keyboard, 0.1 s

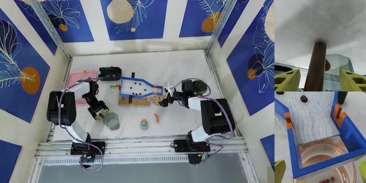R 105 844 485, -84 39 37, 40 0 92, 92. L -264 886 360, 32 86 -39, 77 0 63, 47. Camera 935, -4 86 52, 100 5 0

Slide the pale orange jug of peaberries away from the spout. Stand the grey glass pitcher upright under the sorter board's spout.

R> d1
